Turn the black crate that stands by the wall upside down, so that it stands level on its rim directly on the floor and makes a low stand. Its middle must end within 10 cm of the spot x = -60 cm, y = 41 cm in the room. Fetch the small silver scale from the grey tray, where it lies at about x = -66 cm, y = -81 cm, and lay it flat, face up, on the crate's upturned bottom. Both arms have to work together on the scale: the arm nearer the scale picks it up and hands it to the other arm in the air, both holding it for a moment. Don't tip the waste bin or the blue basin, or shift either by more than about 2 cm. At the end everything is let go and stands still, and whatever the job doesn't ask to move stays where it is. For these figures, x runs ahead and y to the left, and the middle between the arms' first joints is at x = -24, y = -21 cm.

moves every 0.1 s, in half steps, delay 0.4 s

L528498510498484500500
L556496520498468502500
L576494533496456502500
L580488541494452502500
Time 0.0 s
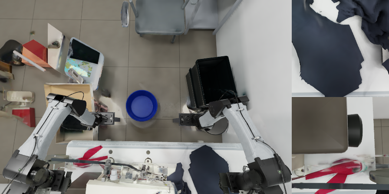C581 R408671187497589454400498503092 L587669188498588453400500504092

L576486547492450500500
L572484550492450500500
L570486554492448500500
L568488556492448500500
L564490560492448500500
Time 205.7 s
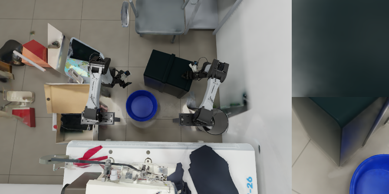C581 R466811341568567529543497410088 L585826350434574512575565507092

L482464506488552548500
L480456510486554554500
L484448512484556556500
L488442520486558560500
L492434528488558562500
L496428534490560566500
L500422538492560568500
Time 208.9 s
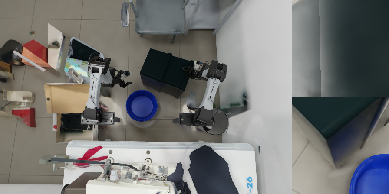C581 R466811341568568529543497410088 L583824365438562547559577476092

L504498498
L492496500494506512500
L478494500490508518500
L474494502488510520500
L472494502486512522500
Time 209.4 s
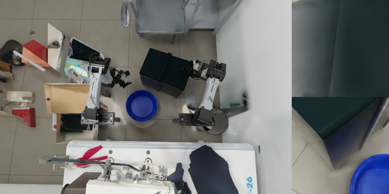C581 R466811341568568529543497410088 L585826365443566548569571485092

L472494500484512522500
L470494500484512524500
L478488498480512528500
L486484494472512532500
L492480494470512536495
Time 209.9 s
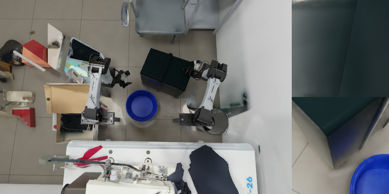C581 R466811341568568529543497410088 L587826365444567549572569488092

L490472498474512538495
L488466504480512540500
L488468508486514536500
L488464510488516538493
L492462510486518542493
L496462510484520542488
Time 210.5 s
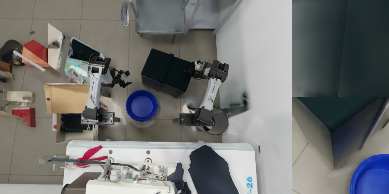C581 R466811341568568529543497410088 L589827362442571539570568479088

L500462516488522540486
L500462522490522538486
L502466522492524536486
L504468524494526534486
L504472524494526530486
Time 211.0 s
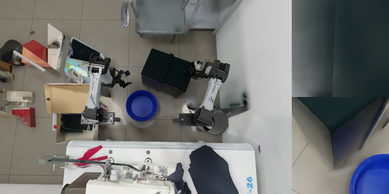C581 R466811341568568529543497410088 L588826359438572531568569476075

L508474524492526528486
L510478522490526526491
L510478522490526524493
L508480524490524520500
L508480524490522516500
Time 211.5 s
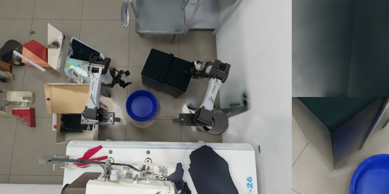C581 R466811341568568529543497410088 L587824359434568530564573476052

L506482522490520514500
L506482522490518514500
L506482522492518514500
L504482520492516512493
L502484518494512510493
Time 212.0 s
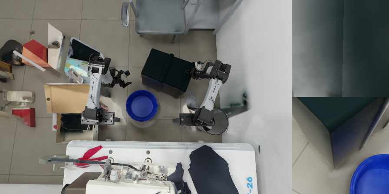C581 R466811341568568529543497410088 L588823359431565532560576474046

L500484514494510508486
L500488512492508506486
L502492506492508502486
L508500500488508498486
L512504496488506496486
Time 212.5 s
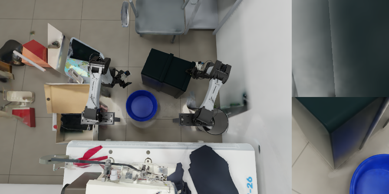C581 R466811341568568529543497410088 L588823361430563535555578471041

L516508494488506494486
L518508496488506492493
L518508496490506492493
L518508496490506492493
L516508496490506492490
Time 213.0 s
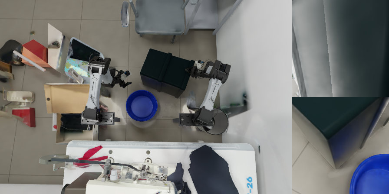C581 R466811341568568529543497410088 L586820362427558536551581472034

L516508496490506492490
L516508496490506492490
L516508496490506492490
L514510496492506492490
L514512494492504492490
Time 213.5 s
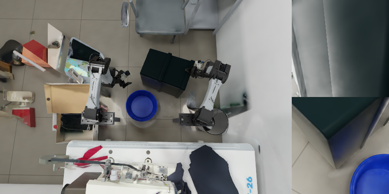C581 R466811341568568529543497410088 L586820362427558536551581472034

L512514492494502492490
L510514492494502492490
L508514492496500492490
L508514492496500492490
L508514492496500492490
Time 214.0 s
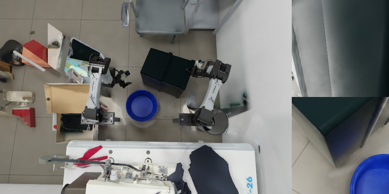C581 R466811341568568529543497410088 L587819363428559536551581470034

L508514492496500492490
L508514492496500492540
L506514492496500492540
L490502506514490498537
L446478520530474512516
L432468526536470516507
L436466524536472520500
L448466516532476522500
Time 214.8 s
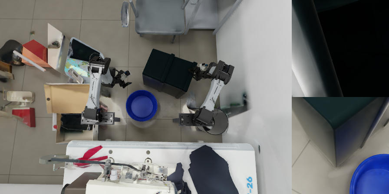C581 R466811341568568529543497410088 L596824359438571533553569450071

L462468508528482522500
L466470498524486520500
L468470486520490516500
L464474460516494514500
L466470450514498510500
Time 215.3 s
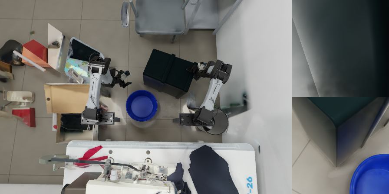C581 R466811341568568529543497410089 L593825361439572532557569455086

L468462450516500508500
L472464448514502508500
L480466466510502510500
L482468472508502510500
L488468480512504506500
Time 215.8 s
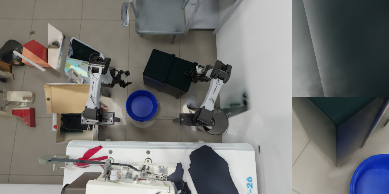C581 R466811341568568529543497410089 L588825353438570535558572461086

L490468480512504506500
L492470484508504508500
L494474488508502508500
L496472496510502508500
L498470498510502508500
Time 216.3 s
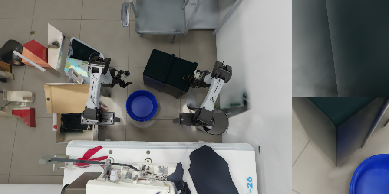C581 R466811341568568529543497410089 L584824343439570538559572463086

L498472496510502508500
L498472500510502508500
L498476502508502508493
L498478502508502510493
L498478506508502510486
